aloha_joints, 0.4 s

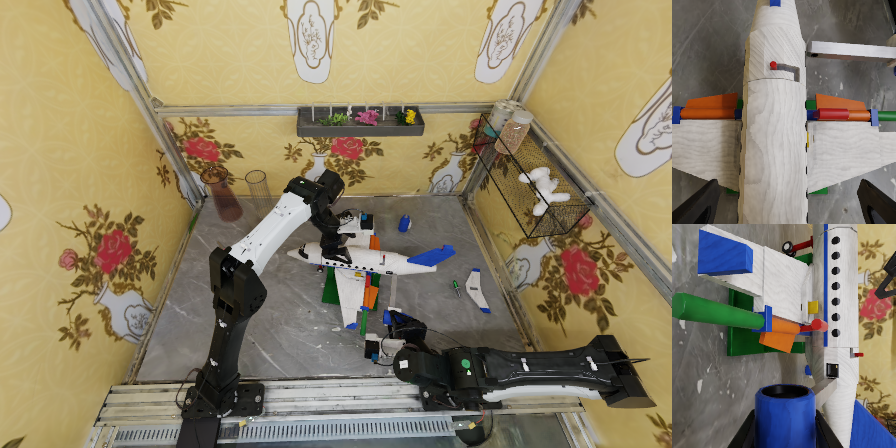R joints 85 40 19 -28 55 -33, 151 -136 140, 85 30 -43, 47 -8 88, 36. L joints -34 126 130 -80 31 62, 334 -30 214, -12 -54 -83, -98 18 3, 92. Camera -109 17 849, 64 -1 -77, -2 -100 0
[-0.601, 2.203, 2.265, -1.405, 0.548, 1.075, 0.98, 1.490, 0.696, 0.327, -0.485, 0.960, -0.584, 0.38]

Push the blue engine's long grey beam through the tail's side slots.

[-0.590, 2.247, 2.289, -1.413, 0.484, 1.119, 0.99, 1.490, 0.676, 0.329, -0.433, 0.918, -0.607, 0.24]
